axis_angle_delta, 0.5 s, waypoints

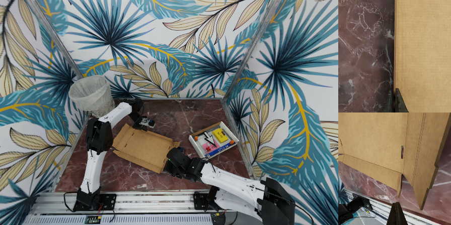R 141 -59 77, 17 53 -83, -30 -77 -56, 0. L 408 87 43, -18 -38 -91, -93 36 3, 3. Camera -38 -64 798, 62 -1 -78, -1 -100 1

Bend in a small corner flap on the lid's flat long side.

right position: 0.4 0.1 0.8; rotation: 0.38 -0.87 -0.33 1.0
left position: -0.7 0.0 0.1; rotation: 0.01 0.97 0.24 2.0; gripper: 0.0
